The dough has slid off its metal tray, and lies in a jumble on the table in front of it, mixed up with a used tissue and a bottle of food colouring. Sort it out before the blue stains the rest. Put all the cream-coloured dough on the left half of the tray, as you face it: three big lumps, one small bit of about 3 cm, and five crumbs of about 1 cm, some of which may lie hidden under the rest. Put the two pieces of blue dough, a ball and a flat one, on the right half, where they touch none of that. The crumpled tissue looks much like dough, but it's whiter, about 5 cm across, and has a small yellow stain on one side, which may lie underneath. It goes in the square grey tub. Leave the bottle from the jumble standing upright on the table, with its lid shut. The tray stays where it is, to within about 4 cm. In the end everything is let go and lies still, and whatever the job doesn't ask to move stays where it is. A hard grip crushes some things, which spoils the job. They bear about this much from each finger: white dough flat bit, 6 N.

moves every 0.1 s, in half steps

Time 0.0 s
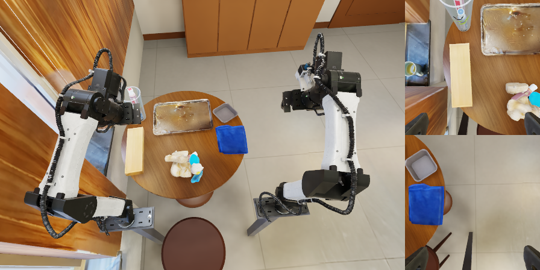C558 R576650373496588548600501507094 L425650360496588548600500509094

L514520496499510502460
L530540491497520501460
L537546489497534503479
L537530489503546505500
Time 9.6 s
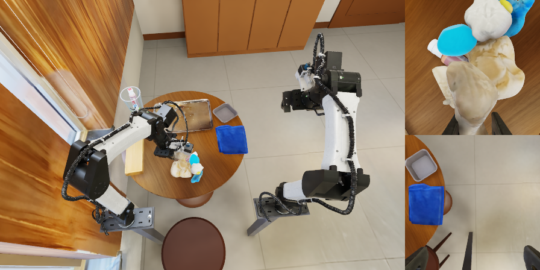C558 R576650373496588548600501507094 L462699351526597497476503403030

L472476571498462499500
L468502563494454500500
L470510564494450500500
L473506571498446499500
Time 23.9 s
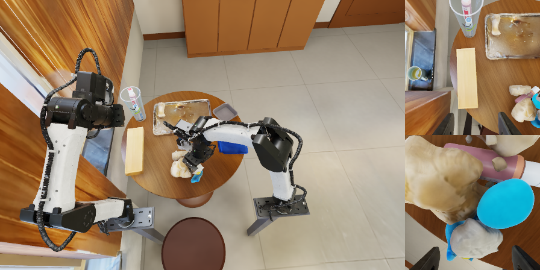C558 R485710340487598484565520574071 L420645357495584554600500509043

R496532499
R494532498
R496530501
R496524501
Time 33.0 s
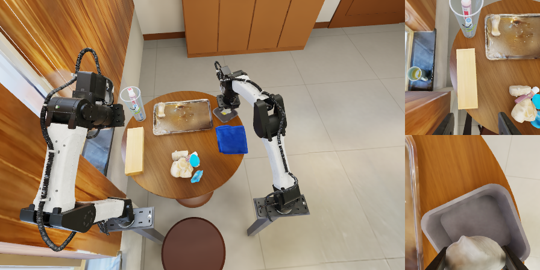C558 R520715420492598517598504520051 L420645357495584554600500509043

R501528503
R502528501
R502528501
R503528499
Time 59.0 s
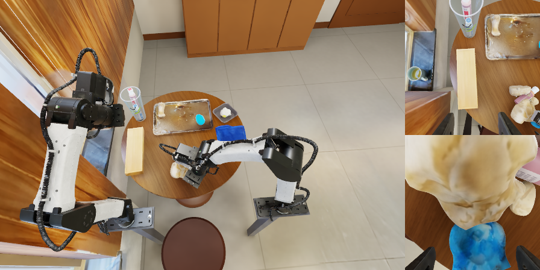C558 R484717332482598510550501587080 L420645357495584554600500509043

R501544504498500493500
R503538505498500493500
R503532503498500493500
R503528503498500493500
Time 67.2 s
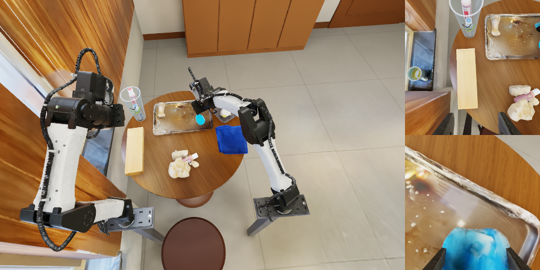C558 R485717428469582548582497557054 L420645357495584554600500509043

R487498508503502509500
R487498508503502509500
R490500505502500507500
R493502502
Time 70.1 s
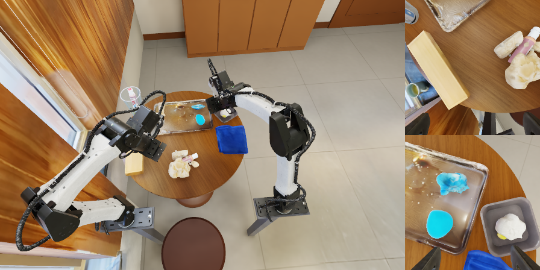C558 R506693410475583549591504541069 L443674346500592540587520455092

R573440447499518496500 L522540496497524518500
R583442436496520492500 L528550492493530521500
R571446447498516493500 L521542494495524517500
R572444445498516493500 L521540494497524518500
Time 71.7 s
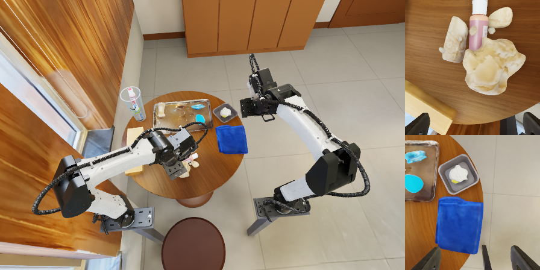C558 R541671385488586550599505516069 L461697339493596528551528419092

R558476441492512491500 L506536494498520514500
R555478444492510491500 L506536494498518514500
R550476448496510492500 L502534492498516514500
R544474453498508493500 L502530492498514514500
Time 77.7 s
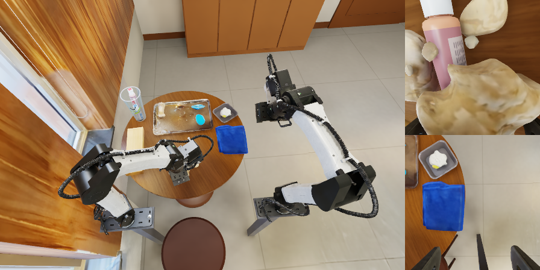C558 R553665373496588548600501507069 L462718341488595527536530412092

hold
hold
L501500498500500500495
L501500498500500500495
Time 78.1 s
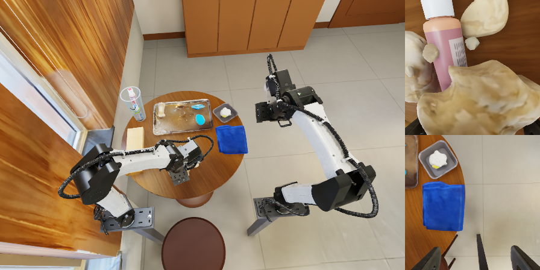C558 R553665373496588548600501507069 L462718341488595527537530412089

L500500500500500500491
L501500498500500500491
L501500498500500500491
L498500499500500500491
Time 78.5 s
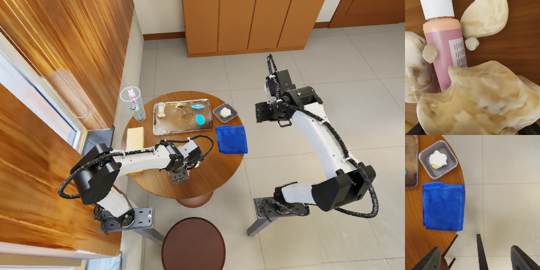C558 R553665373496588548600501507069 L463718341489595528537530412078

L500500500500500500491
L501500498500500500491
L499500497500500500491
L500498500500500500495
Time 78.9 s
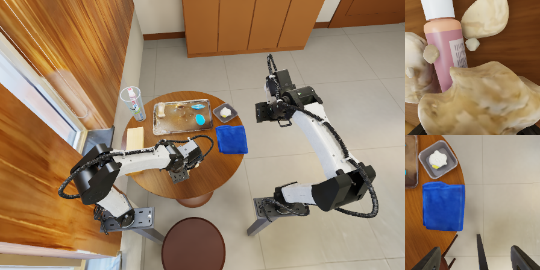C558 R553665373496588548600501507069 L463718341489595528537530412076

L500498500500500500495
L500500500500500500495
L500500500500500500506
hold
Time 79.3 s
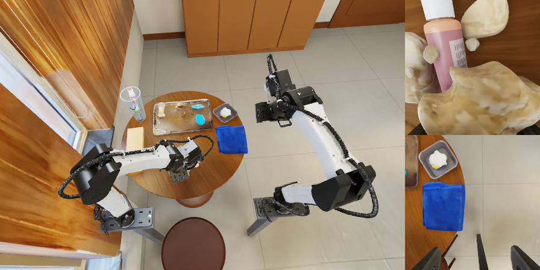C558 R553665373496588548600501507069 L463718341489595528537530412076

hold
L500456500499494497500
L500414500499490497500
L492390518495474494500
L487378540500460487500
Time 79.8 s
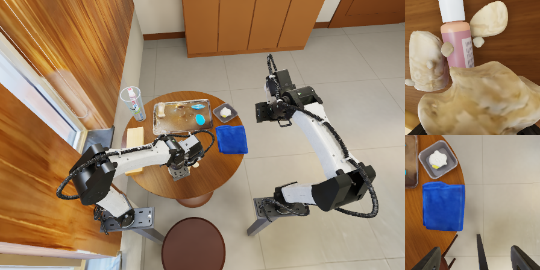C558 R553665373496588548600501507069 L464710343489596525541527413076

L471408560498450487500
L457440564495448490500
L466464548494460494500
L473480554492462493500
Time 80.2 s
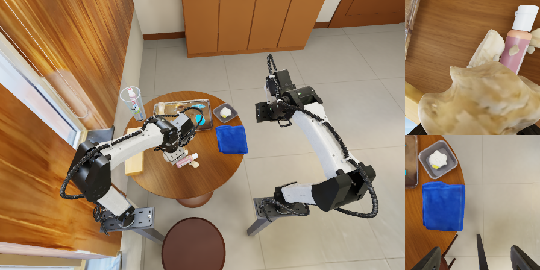C558 R553665373496588548600501507069 L458702353488597521562524425076

L476486562492462491500
L482486557494466492500
L477484566497462491500
L478482569497462491500
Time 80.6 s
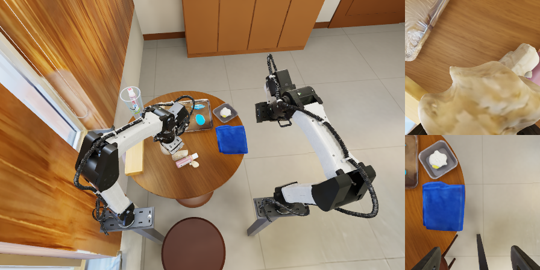C558 R553665373496588548600501507069 L454702363488598516574519436076

L483484560497466491500
L479484567497462491500
L477484566495460490500
L482484557497464491500
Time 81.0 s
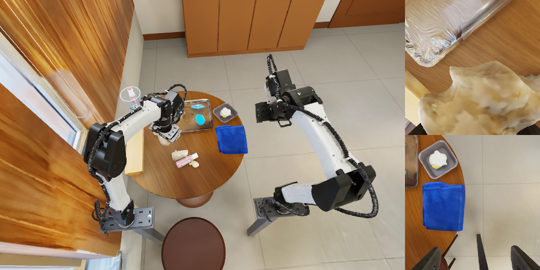C558 R553665373496588548600501507069 L450702375489599512585515450076

L476486562497460491500
L476486562495458490500
L480486557495464490500
L475488561495460490500
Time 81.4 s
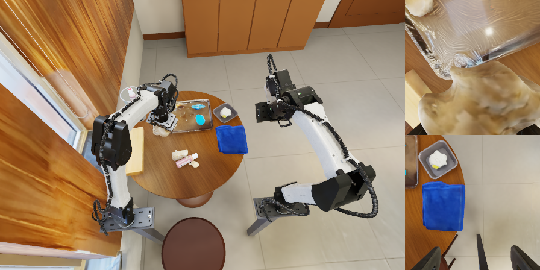C558 R553665373496588548600501507069 L446701385492599510593511466076

L473488561492458491500
L481488553492464491500
L477504554492460491500
L477518545490458491500
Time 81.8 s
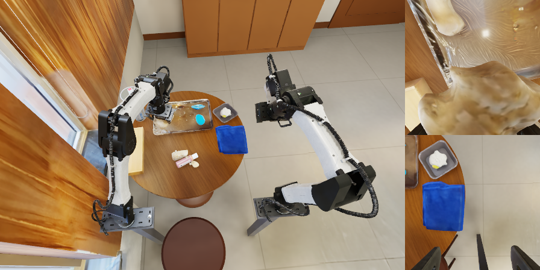C558 R553665373496588548600501507069 L443702396494600507598507482076

L482518538490464491500
L487530523492466491500
L494532506492468491500
L501532503494470492500
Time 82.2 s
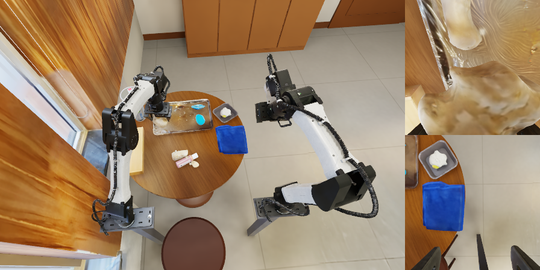C558 R553665373496588548600501507069 L441707400497600503600503497076

L501538504496472492500
L500540506495476494500
L498536508499482496500
L499528510501486496500
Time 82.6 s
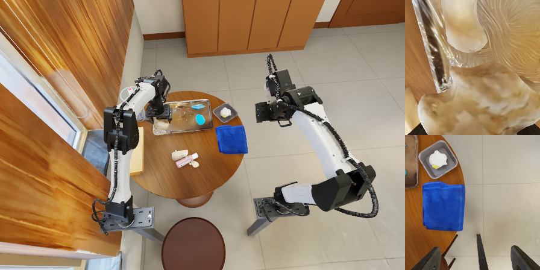C558 R553665373496588548600501507069 L441713399498600500600502505076

L498524508501490496500
L499520510503492497500
L499522510501494496500
L498520508501494498500
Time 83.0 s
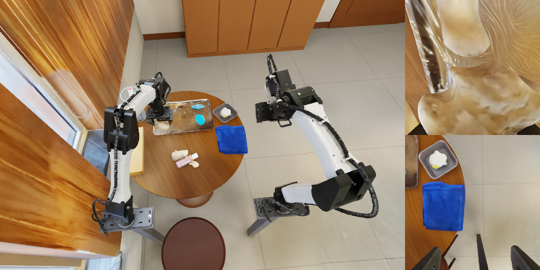C558 R553665373496588548600501507069 L441715400499600500600501506076

L497514510501494498500
L498512508501494498500
L496510505501494498500
L497510503499494497500
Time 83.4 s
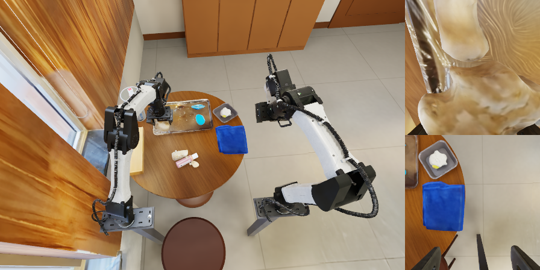C558 R553665373496588548600501507069 L441716400499600501600501506076

L497508503498494499500
L496504505501494498500
L496504505
L498500506
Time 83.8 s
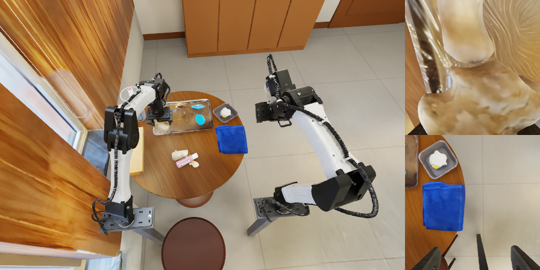C558 R553665373496588548600501507069 L441717400499600501600500508076

hold
hold
hold
hold
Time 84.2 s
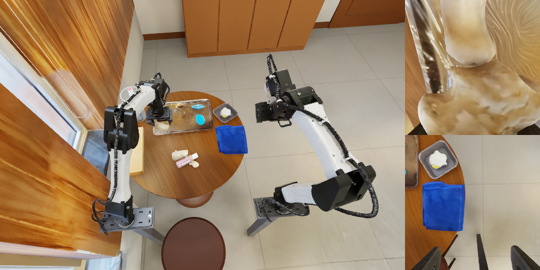C558 R553665373496588548600501507069 L440717401500600501600500509076

L502500501500500500516
L502500501500500500516
L500500500499500502510
hold
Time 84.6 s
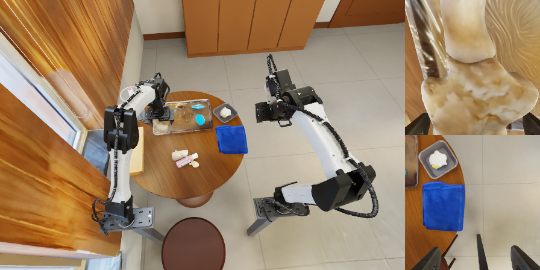C558 R553665373496588548600501507069 L441717401500600501600500509091

hold
hold
L500478500499506502500
L501454498499512502500
L500438492499526502500
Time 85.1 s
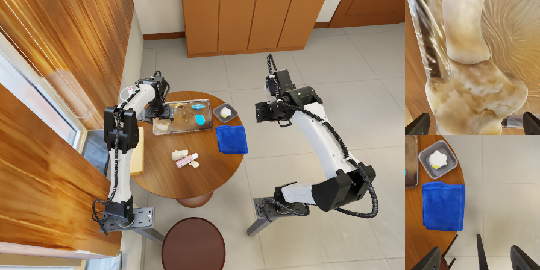C558 R553665373496588548600501507069 L441714403500600503600499508091

L500434479495542503500
L505444458492552504500
L511448445494558505500
L522456431495562503500
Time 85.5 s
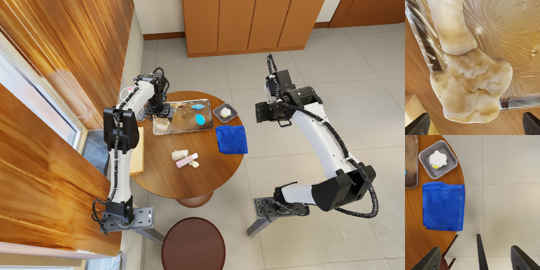C558 R553665373496588548600501507069 L441710400500600500599500489091

L528454423499564502500
L532456424502564501500
L532462430504564499500
L531470441507564498500
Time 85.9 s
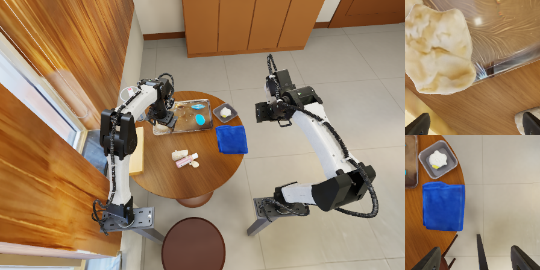C558 R553665373496588548600501507069 L446708388499600496593500462091

L532476445509562499500
L532476445509562497500
L532476445509562497500
L531474447509564497500
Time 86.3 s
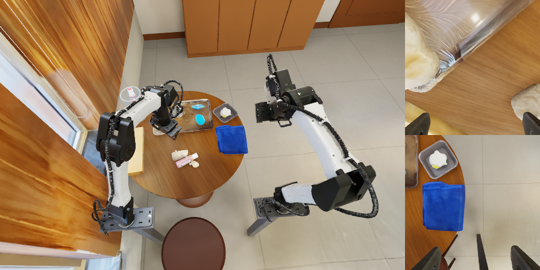C558 R553665373496588548600501507069 L451708379498600496579499439091

L532476445509564497500
L532478445509564497500
L531480443509562497500
L529480448509558497500
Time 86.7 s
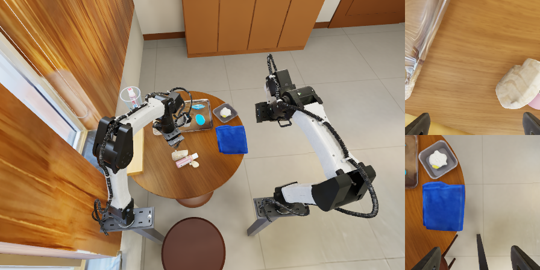C558 R553665373496588548600501507069 L456708370498600497559499419091

L523482453509554497500
L518482462508546496500
L514488469508538496500
L510492476508532496500
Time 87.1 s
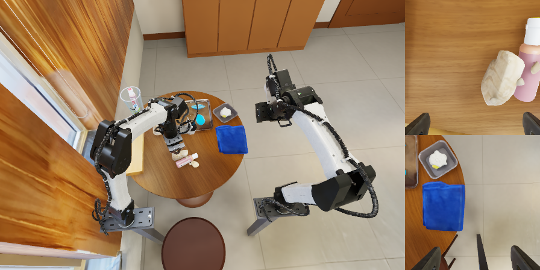C558 R553665373496588548600501507069 L458709365498600497543499410091

L509494478508526496500
L508492480508524496500
L510490482508522496500
L508490480508522496500
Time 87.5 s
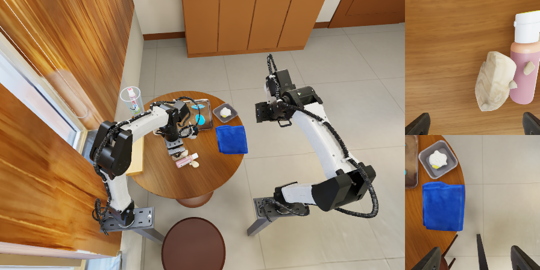C558 R553665373496588548600501507069 L460711363498600498536498407091

L508490482508520496500
L505488485508516496500
L503484490508512496500
L502480492508510496500
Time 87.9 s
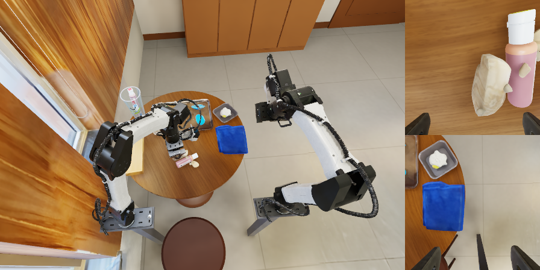C558 R553665373496588548600501507069 L460712362498600498533499406091

L501480490505510497500
L499480489505510497500
L499480489505510497500
L500482492505508497500
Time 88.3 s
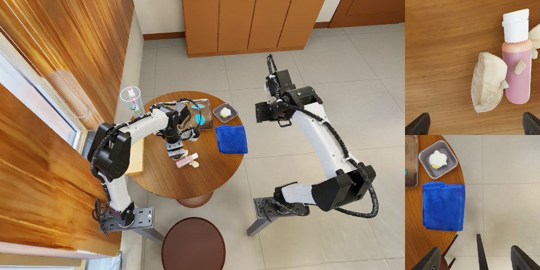C558 R553665373496588548600501507069 L460710362499600500530500405091

L500490494503506499500
L499498496
L497504497
hold
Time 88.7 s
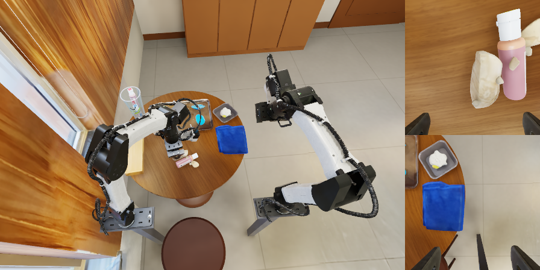C558 R553665373496588548600501507069 L461709361500600501528501404091

hold
hold
hold
L500500500500498500460
L500502500500498500460
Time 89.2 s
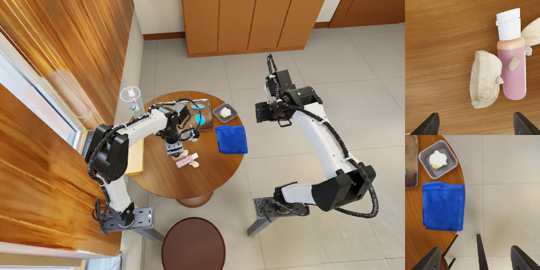C558 R553665373496588548600501507069 L460709361500600501528501404062

L500502500500498500460
L500500500500498500472
L500500500500498500481
L499500502500498500495
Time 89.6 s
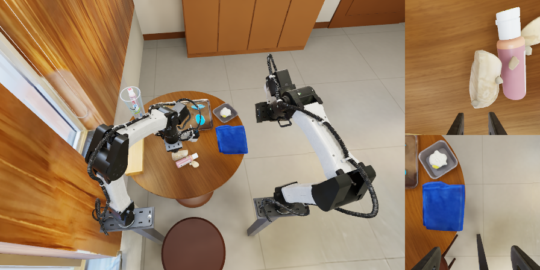C558 R553665373496588548600501507069 L460710361500600501528501404024

hold
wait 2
L501506503502500492500
L502512501505500483500
L502516501507500479500
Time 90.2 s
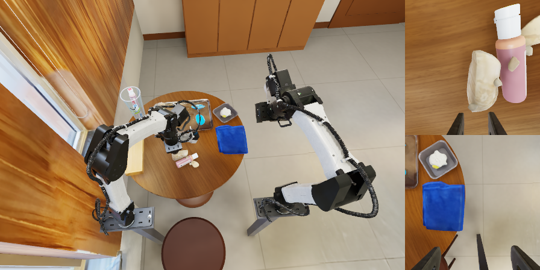C558 R553665373496588548600501507069 L460712359501600500528500404024

L506510506507500477500
L512504516510502476500
L514504515508504480500
L513500511507504483500
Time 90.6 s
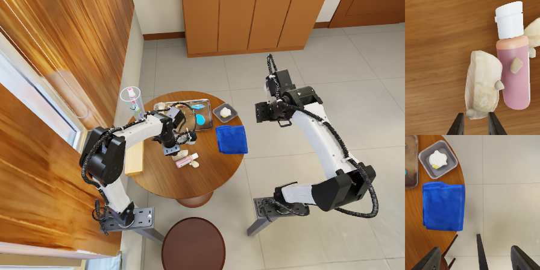C558 R553665373496588548600501507069 L459714359508600503530500405024

L513494511506504487500
L510492509505504491500
L508492509503504490500
L506492506502504492500
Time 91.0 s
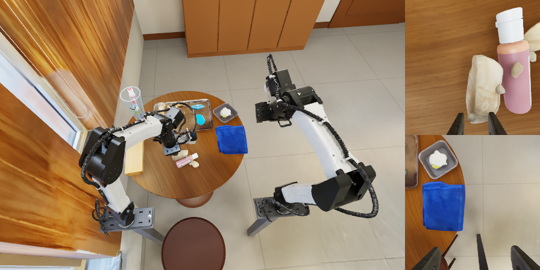C558 R553665373496588548600501507069 L460714360510599504529501404024

L506492506502504492500
L505492506502502494500
L503494503
hold
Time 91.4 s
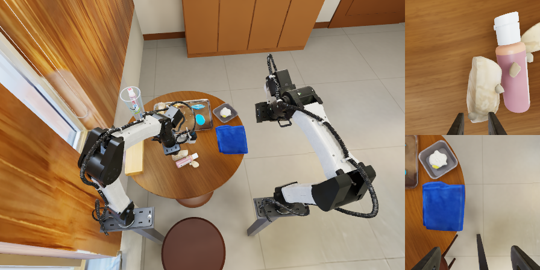C558 R553665373496588548600501507069 L461714360512599504528500404024

hold
hold
hold
L499500502500500500482
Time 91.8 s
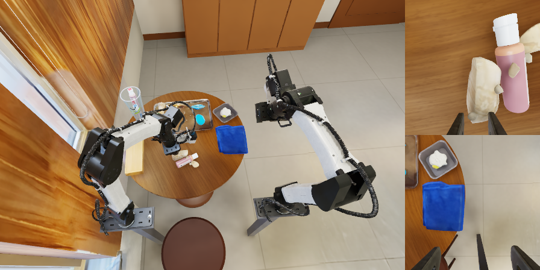C558 R553665373496588548600501507069 L461714360513599504528500404019

L499500502500500500482
L499500502500500500492
hold
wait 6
L499476525502494501500
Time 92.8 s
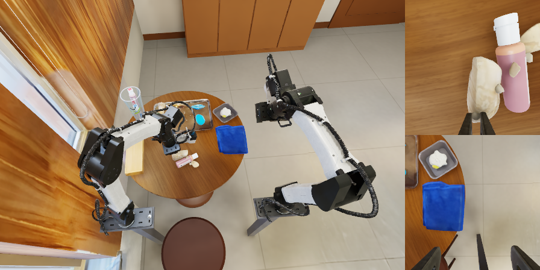C558 R553665373496588548600501507069 L461713360513599504528500404009

L498450547502488501500
L497452577504474501500
L491478581500462506500
L484518543489466509500
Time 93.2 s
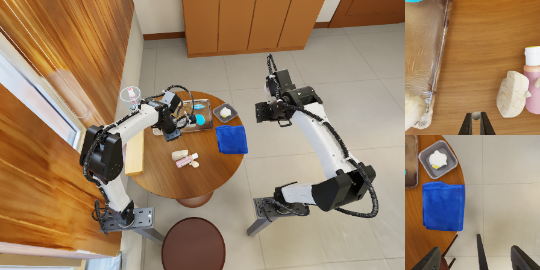C558 R553665373496588548600501507069 L462703374517598514537507408009

L479534542488460513500
L479526554492454512500
L483518553495460511500
L483518562496456511500
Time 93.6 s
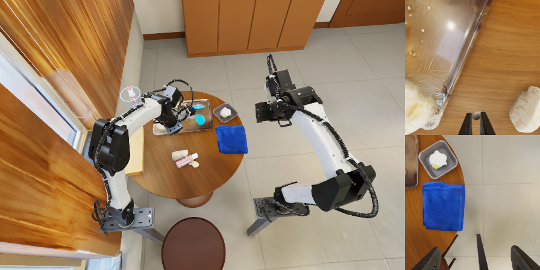C558 R553665373496588548600501507069 L462704383514598516552506415009

L480520565496452511500
L481522553495458511500
L480524559496454511500
L476524564494450513500
